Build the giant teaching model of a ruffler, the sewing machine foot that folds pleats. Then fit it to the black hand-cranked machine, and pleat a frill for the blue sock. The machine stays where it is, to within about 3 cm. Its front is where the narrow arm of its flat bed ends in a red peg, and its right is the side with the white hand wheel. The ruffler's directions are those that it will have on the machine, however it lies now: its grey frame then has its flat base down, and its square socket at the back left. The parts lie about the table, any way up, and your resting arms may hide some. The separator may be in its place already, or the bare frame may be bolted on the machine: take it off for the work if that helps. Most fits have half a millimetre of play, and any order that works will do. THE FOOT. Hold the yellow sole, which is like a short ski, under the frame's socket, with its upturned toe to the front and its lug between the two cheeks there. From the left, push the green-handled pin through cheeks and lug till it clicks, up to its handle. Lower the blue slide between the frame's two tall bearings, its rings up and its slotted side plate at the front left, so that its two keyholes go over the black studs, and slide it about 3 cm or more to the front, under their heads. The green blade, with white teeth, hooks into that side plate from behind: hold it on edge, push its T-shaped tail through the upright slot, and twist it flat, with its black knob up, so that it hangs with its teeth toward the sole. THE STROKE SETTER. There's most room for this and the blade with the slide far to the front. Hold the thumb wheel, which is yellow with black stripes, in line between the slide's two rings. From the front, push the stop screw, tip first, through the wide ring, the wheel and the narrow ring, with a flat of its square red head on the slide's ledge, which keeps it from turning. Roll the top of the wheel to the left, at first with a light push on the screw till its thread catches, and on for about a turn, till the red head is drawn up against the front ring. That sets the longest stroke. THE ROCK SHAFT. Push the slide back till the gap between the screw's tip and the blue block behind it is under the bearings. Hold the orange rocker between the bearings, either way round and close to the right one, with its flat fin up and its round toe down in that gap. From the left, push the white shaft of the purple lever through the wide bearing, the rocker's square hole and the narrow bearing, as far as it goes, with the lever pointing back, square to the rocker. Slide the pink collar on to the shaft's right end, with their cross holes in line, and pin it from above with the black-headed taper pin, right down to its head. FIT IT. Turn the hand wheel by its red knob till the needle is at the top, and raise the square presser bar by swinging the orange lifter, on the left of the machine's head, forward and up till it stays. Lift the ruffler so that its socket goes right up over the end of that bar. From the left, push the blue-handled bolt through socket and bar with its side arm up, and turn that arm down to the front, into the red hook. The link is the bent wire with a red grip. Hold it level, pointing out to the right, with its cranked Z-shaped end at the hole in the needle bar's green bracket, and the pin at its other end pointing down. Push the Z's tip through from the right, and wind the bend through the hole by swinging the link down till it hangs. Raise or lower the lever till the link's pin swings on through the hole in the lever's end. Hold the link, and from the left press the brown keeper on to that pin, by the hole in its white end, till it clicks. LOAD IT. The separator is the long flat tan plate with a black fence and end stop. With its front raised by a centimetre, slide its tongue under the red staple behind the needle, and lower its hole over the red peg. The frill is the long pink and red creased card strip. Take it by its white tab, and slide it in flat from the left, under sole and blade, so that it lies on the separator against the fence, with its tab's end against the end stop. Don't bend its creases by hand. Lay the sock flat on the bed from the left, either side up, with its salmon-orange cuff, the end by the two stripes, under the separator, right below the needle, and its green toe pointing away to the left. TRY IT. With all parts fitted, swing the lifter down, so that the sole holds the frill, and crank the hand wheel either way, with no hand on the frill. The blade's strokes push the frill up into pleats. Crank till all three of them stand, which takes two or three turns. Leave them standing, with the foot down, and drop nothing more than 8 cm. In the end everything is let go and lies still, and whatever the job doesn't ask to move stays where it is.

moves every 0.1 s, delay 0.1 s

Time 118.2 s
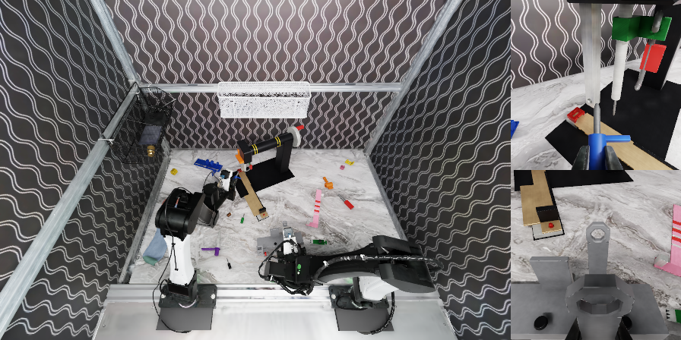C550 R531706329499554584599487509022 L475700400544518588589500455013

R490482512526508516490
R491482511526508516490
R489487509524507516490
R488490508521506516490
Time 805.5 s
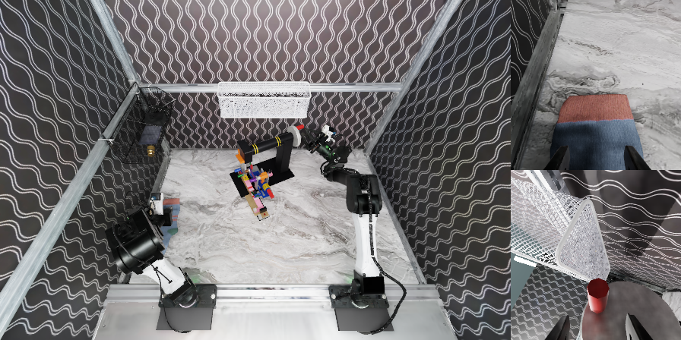C550 R556662440429465561484592535044 L399714369498553585600501501044

hold
hold
hold
hold
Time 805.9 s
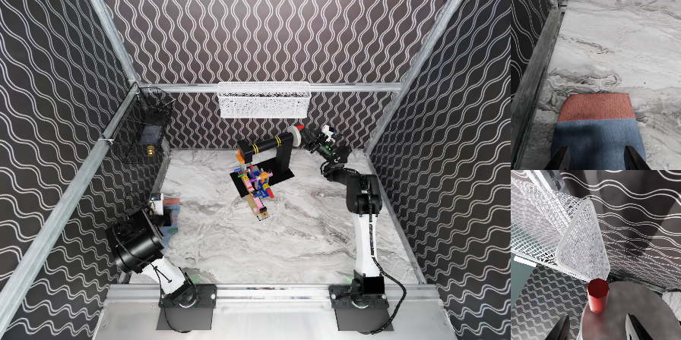C550 R556662440429465561484592535044 L398715369498553585600501502044

L499500505501500501500
L498499509503499502500
L499505513502500501500
L499507515
L501508514
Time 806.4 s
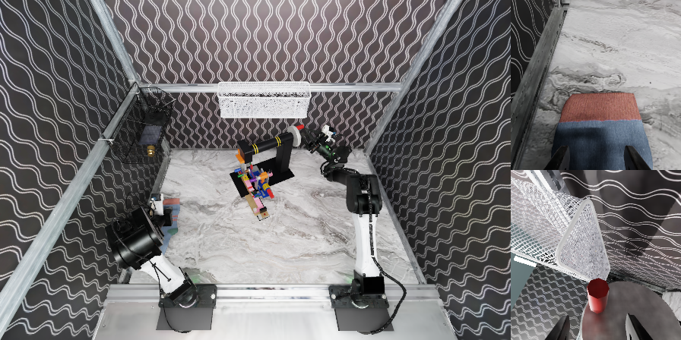C550 R556662440429465561484592535044 L398716370496553585600501503044

L500505514502502502500
L498501512503501502500
L498499511503501502500
L498499509503501502500
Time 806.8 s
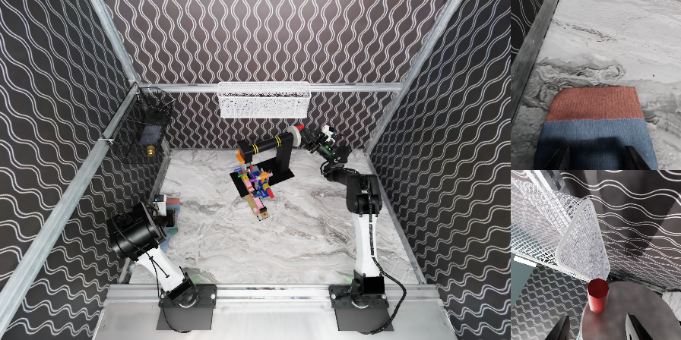C550 R556662440429465561484592535044 L399722372498554584600500503044

L498502508502501502500
L500505506
L501507504499501500500
L509508502498506499500
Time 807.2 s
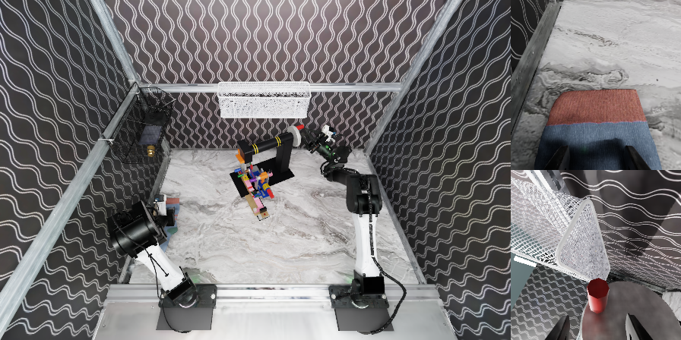C550 R556662440429465561484592535044 L398722373497552586600501503044

L516510501496511498500
L522510503496516498500
L528511504495520498500
L532511504495522497500
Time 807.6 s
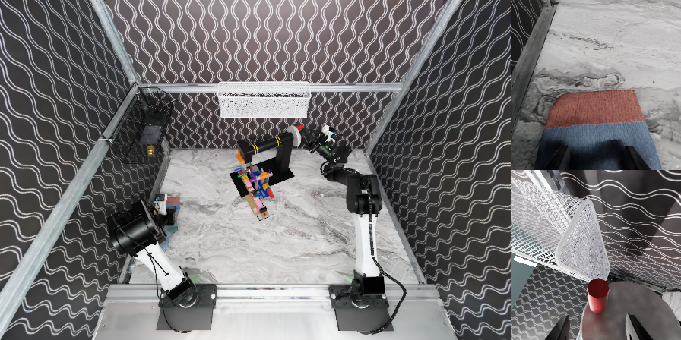C550 R556662440429465561484592535044 L399722374500551586600503499044

L536512503495523497500
L539512503495524496500
L540512502494525496500
L541512502494525495500
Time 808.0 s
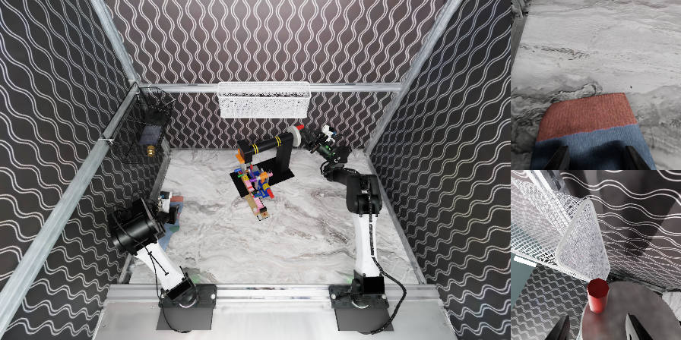C550 R556662440429465561484592535044 L404722378514551585598505481044

L542512501494525495500
L542512500494524495500
L542512500494523495500
L543512500494522495500
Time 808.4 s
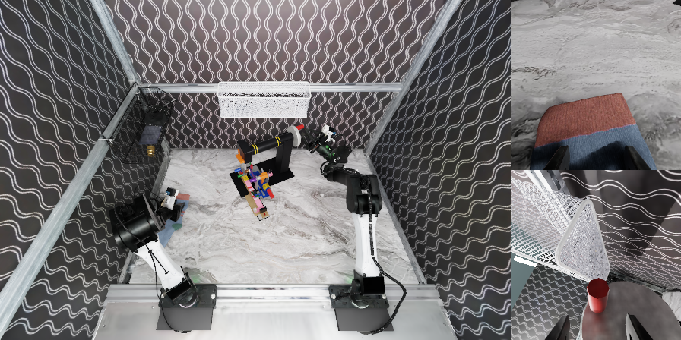C550 R556662440429465561484592535044 L410722381529552581593506463044

L541511499494521495500
L535511495494517495500
L532511494493515494500
L530511493493513494500
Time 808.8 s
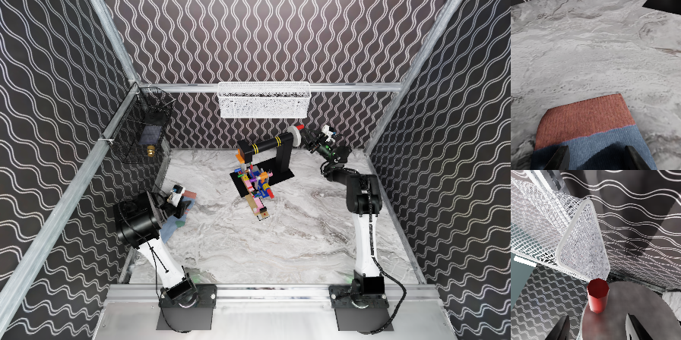C550 R556662440429465561484592535044 L417722385540552576586507450044

L529511494493512494500
L529511494494512495500
L525511492494510495500
L523510493494509495500
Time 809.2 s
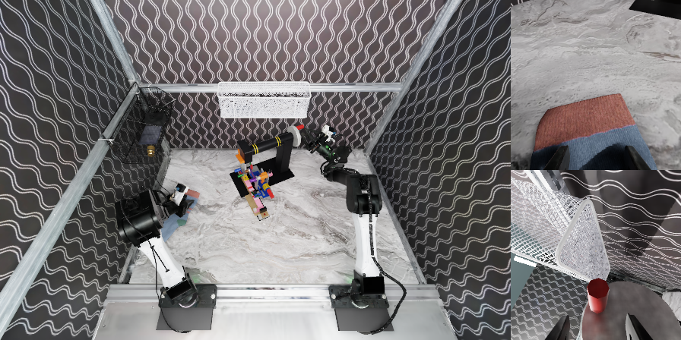C550 R556662440429465561484592535044 L420722386545552573583506445044

L522509495494508495500
L523508497495508495500
L521509496495507496500
L518509494495506496500
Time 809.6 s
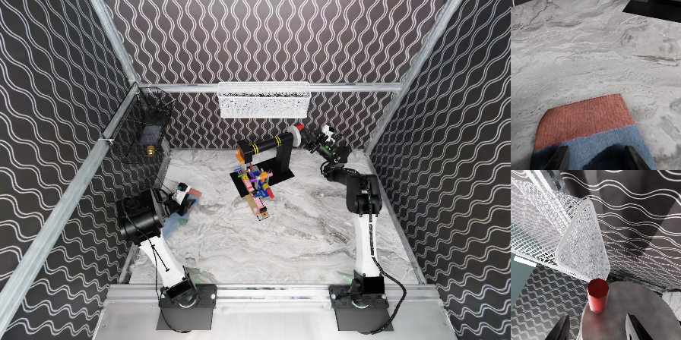C550 R556662440429465561484592535044 L422722387547552571581506442044

L516509493495506496500
L515509492495505496500
L515508492495505496500
L515508492495505496500
L514508492494505496500
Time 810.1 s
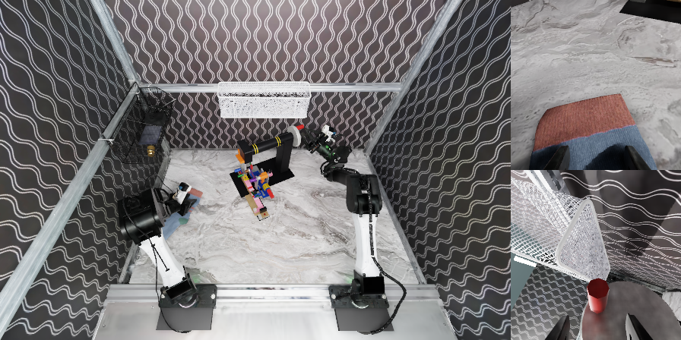C550 R556662440429465561484592535044 L423722387548552571580506440044

L511508492494504496500
L508508492495502497500
L506508492495501497500
L504507493496500498500
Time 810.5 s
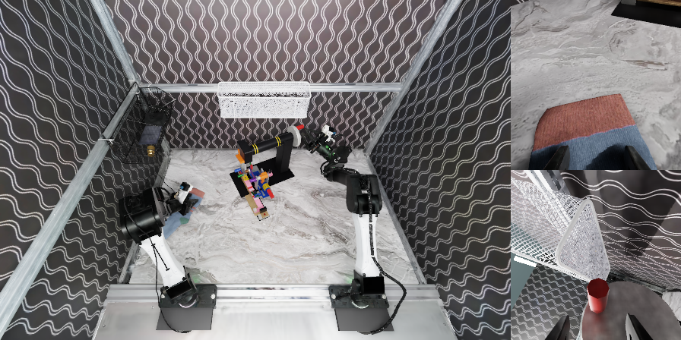C550 R556662440429465561484592535044 L425722387552552568578505437044

L503506494497500499500
L502506494497499499500
L501506495497499499500
L501505496
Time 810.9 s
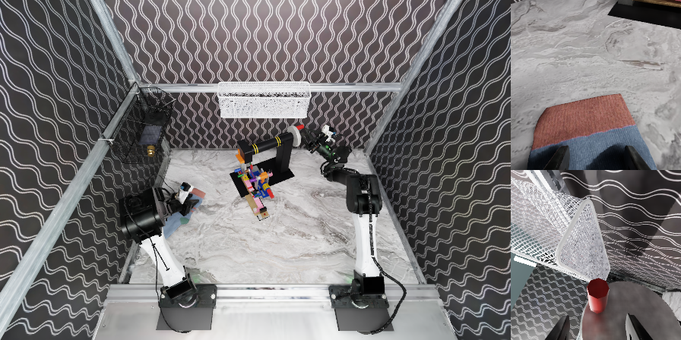C550 R556662440429465561484592535044 L426722387553552567577504437044

L500505496
L500505496
L500504497
L500504497
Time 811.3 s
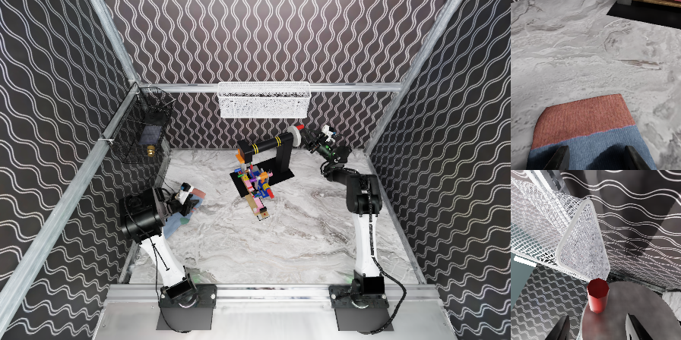C550 R556662440429465561484592535044 L426722387553551567577503437044

L499504497
L499504497
L499504497
L499504497
L499504497
L499504498
L499504498
L499504498
L499504498
L499503498
L504504499498501500500
L509506501498502500500
L517505504498505500500
L524505507498508500500
L530505509498510500500
L532506509498510500500
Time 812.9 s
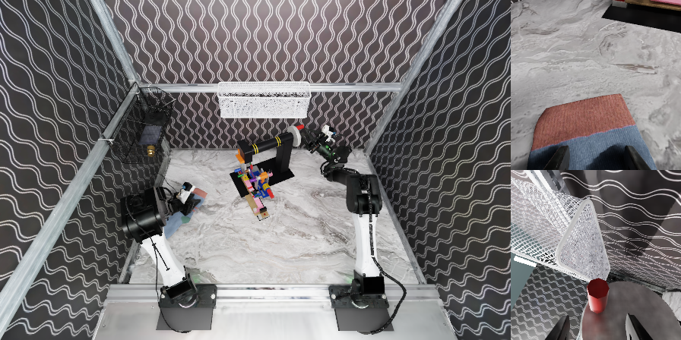C550 R556662440429465561484592535044 L429722388556551565575502434044

L531507509498509501500
L530507509499509502500
L530507510499509502500
L530507510499509502500
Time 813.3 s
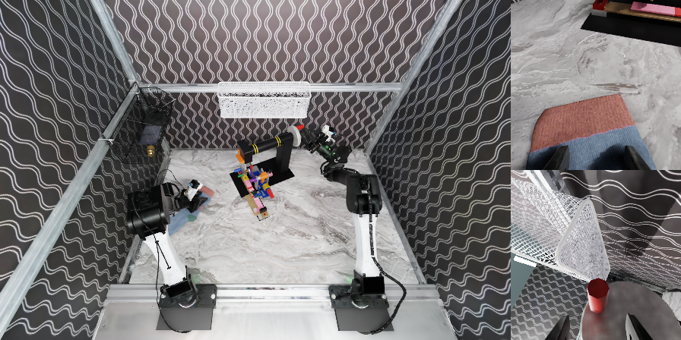C550 R556662440429465561484592535044 L437722390561551560570501428044

L529507511499508502500
L529507511499508502500
L529506511499508502500
L529506511499507503500
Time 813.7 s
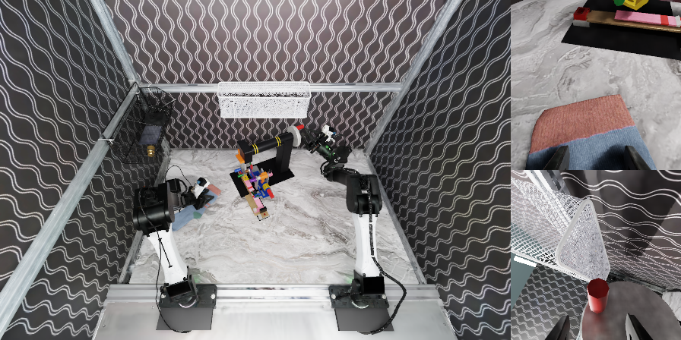C550 R556662440429465561484592535044 L445722393567551554563501422044

L527507510499506503500
L525507510500505503500
L522507510500504503500
L521506511499504503500
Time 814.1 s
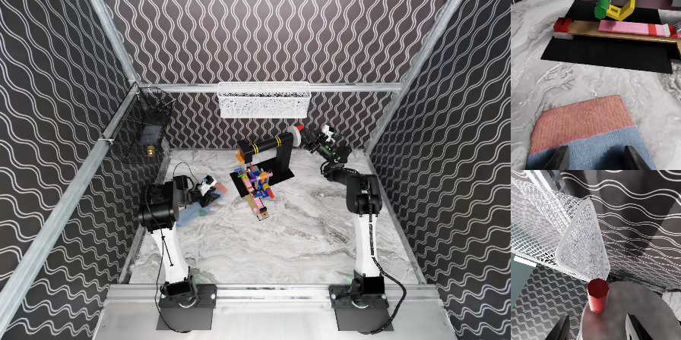C550 R556662440429465561484592535044 L452722395570551550557501418044

L520506511499503503500
L519506510499503503500
L515507509500502503500
L510507509
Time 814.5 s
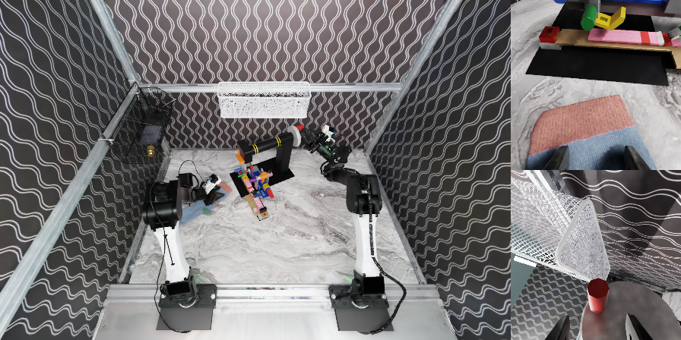C550 R556662440429465561484592535044 L458722396573551546553501415044

L510506509
L511506509500501503500
L513505510
L514506510
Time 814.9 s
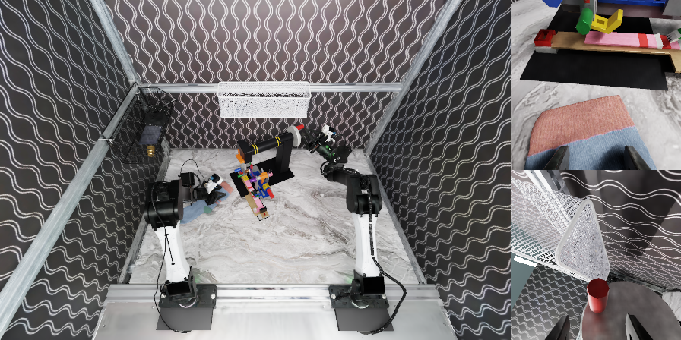C550 R556662440429465561484592535044 L460722397574551545552501414044

L511506509
L508506508
L506506508
L505506508
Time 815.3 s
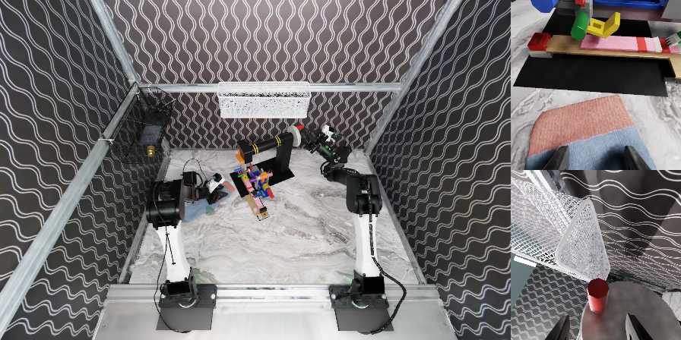C550 R556662440429465561484592535044 L462722397574551544551500414044

L505505508
L505505508
L505505508
L505505508
L505505508
L505505508
L505504508
L505505508
L505504508
L509504510501500502500
L514504511501501502500
L518504513
L520505514501502502500
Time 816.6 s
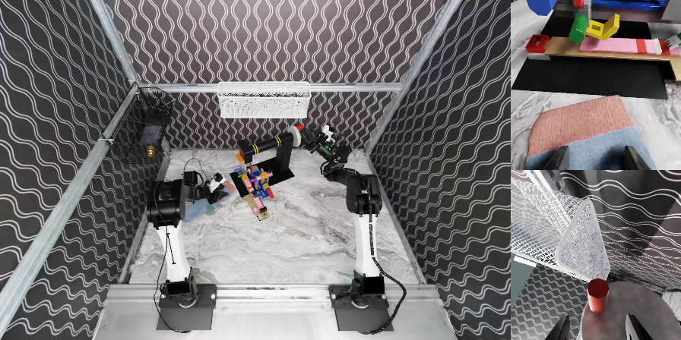C550 R556662440429465561484592535044 L462722398574551543550500414044

L515506512501501503500
L517506512501501503500
L519506512502502503500
L521506513502502503500
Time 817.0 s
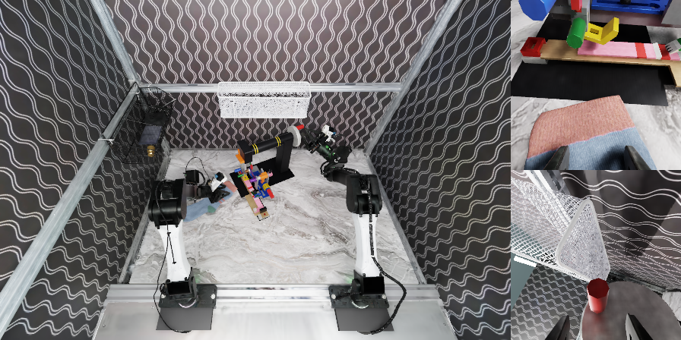C550 R556662440429465561484592535044 L464722398575551542549498413044

L524505514503502503500
L526505515503503503500
L528505516504503503500
L528505515504503504500
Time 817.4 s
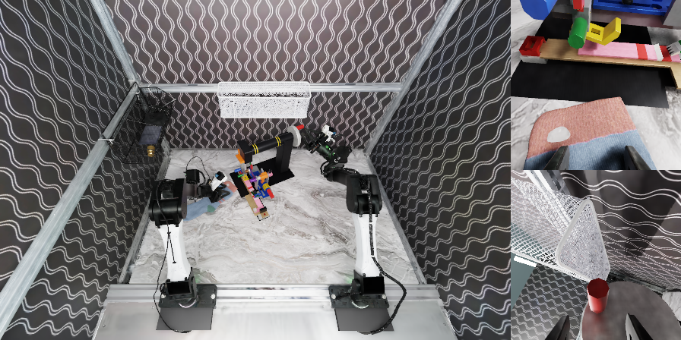C550 R556662440429465561484592535044 L465722399575552540549496413044

L527505514505503504500
L526505513505503504500
L525505513505503503500
L524505512506503503500
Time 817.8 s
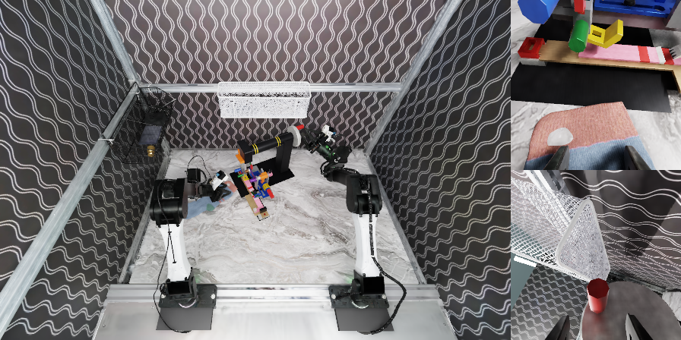C550 R556662440429465561484592535044 L465722400575553540549496413044

L524505512506503503500
L523505511505503503500
L518506510504502503500
L514505508503501503500
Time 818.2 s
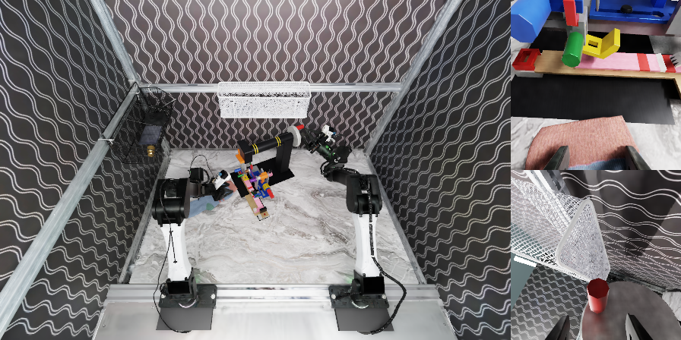C550 R556662440429465561484592535044 L468722401576552540548498412044

L513506507503501503500
L511506507502501503500
L509505507502500502500
L508505507502500502500
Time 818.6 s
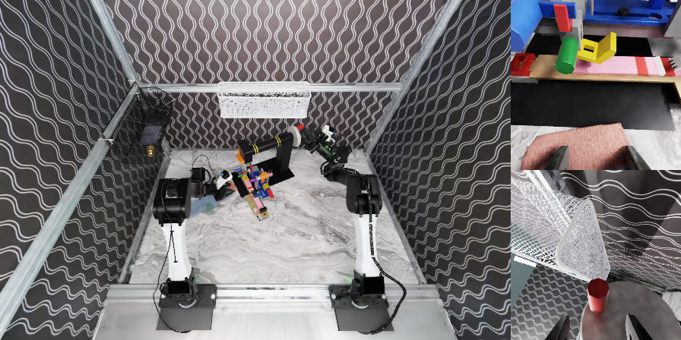C550 R556662440429465561484592535044 L470722401576552540547499411044

L508505507502500502500
L508505507502500502500
L508505507502500502500
L508505507502500502500
L508505507502500502500
L508505507502500502500
L508505507502500502500
L508505507502500502500
L507505507502500502500
L507505507
L508505507
L508505507502500502500
L508505507502500502500
L508505507502500502500
L508505507502500502500
L507505507502500502500
L508505507
L503502506502500502500
L498498506502500502500
L495495505502499502500
L493491504502499502500
L491486503
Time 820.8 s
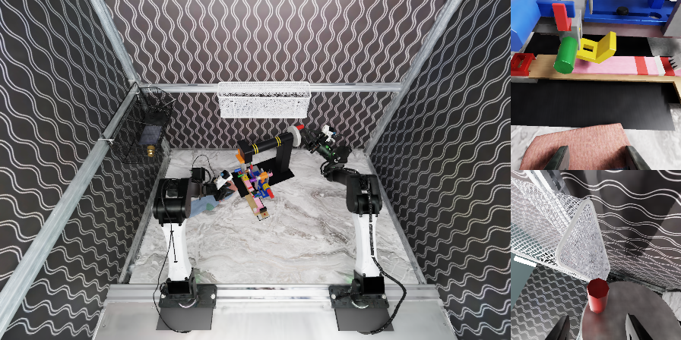C550 R556662440429465561484592535044 L470722401576552539546499411044

L490481503
L484481502501497502484
L480482503502495502484
L479483504504494501491
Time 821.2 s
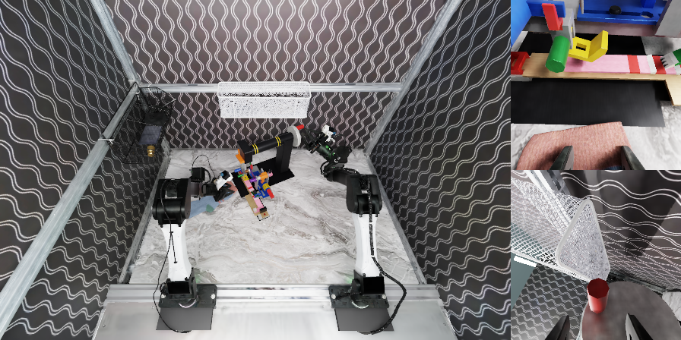C550 R556662440429465561484592535044 L470722400576553537545498411038

L481483507505494501500
L481483509506494501500
L479483511506493502500
L477483512506492502500
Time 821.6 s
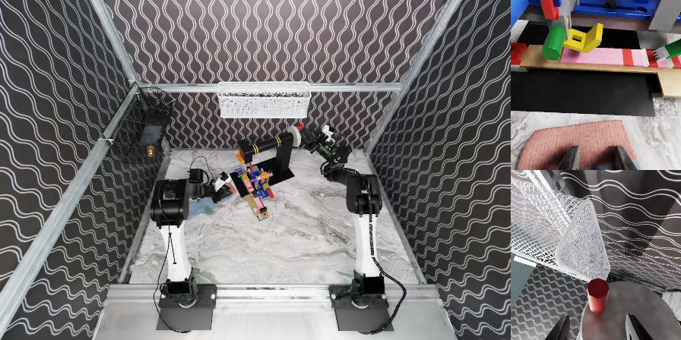C550 R556662440429465561484592535044 L468722397576554537546496411029

L475483512506492502500
L474483513507491502500
L476483515507492502500
L478483517507492503500
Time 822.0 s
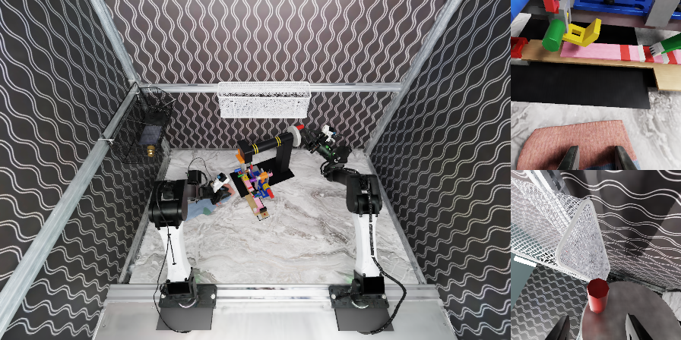C550 R556662440429465561484592535044 L467722395576553538547495412029

L480483518507492503500
L481483519507493503500
L481483518507493503500
L481482519507493503500
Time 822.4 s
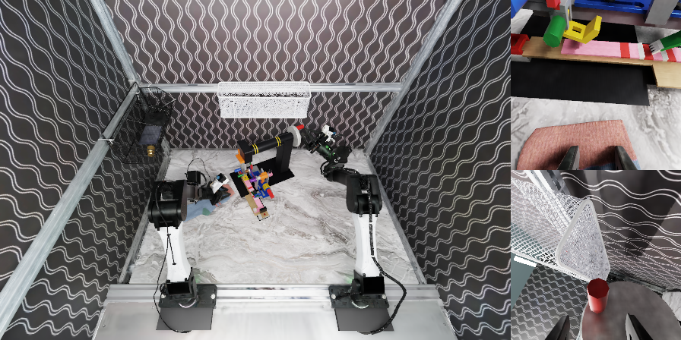C550 R556662440429465561484592535044 L466722395575553538548495412029

L482483518507493503500
L487485516507495503500
L494485513507498502500
L501486511507501500500
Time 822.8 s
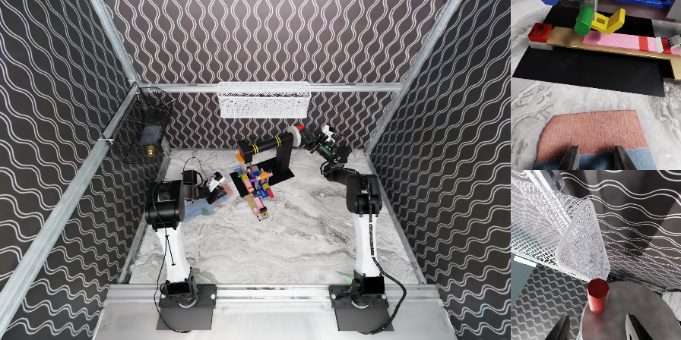C550 R556662440429465561484592535044 L461722396571556543554495416029

L504486509507502499500
L505486508507503499500
L505487507507503499500
L505488505505503498500
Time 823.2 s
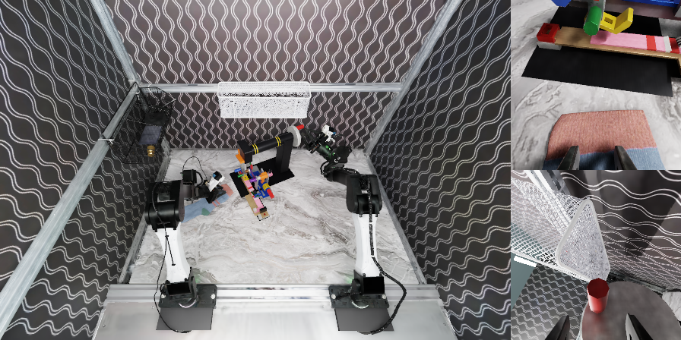C550 R556662440429465561484592535044 L460721398569557545556497417029

L506490503504503498500
L505493501502503498500
L505497499501502498500
L503499498
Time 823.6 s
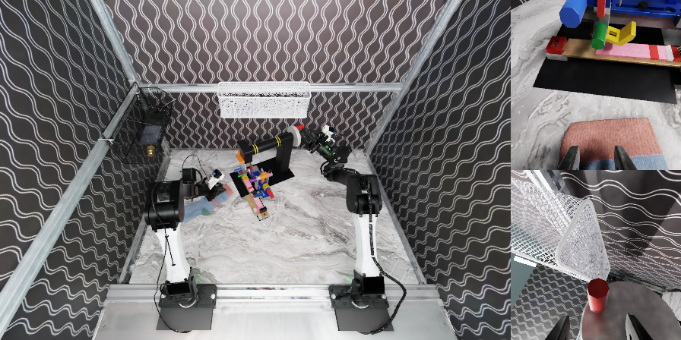C550 R556662440429465561484592535044 L460719400569555547555501417029

L502500497
L502501497
L501502498
L501502498
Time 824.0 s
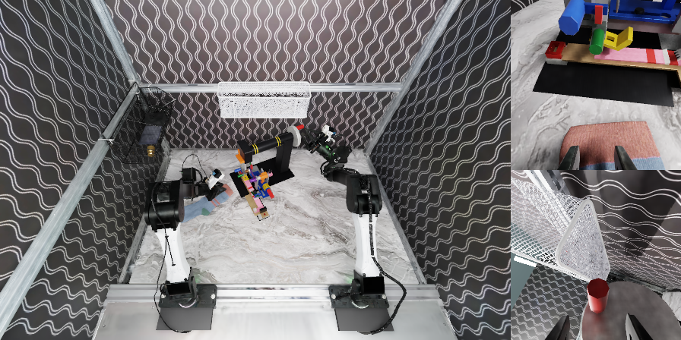C550 R556662440429465561484592535044 L460718400571553547555501416029

L500502498
L500502498
L500502498
L500502498
L500502498
L500502498
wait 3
